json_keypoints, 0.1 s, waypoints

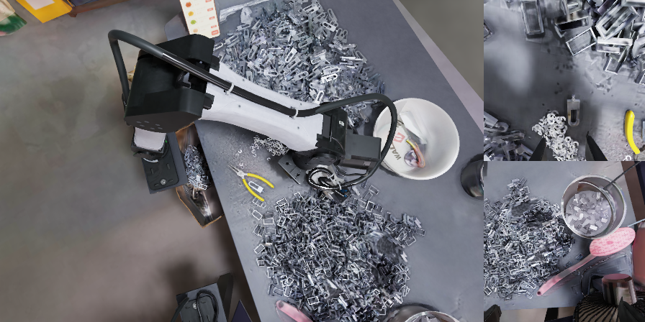R 279 -277 307, 44 1 -90, -1 -100 -2, 92. L 311 85 56, 1 1 -100, -90 -45 -1, 30. Camera 148 -6 750, 6 19 -98, 96 -30 0
{"right": {"points": [225.7, -277.5, 414.1, 279.7, -220.6, 307.4, 278.3, -332.4, 305.7]}, "left": {"points": [310.6, 84.4, 175.6, 289.1, 73.9, 55.4, 333.8, 96.2, 55.8]}}

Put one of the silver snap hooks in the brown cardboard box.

{"left": {"points": [307.2, 75.9, 152.2, 285.6, 65.8, 32.1, 329.1, 87.6, 32.3]}}
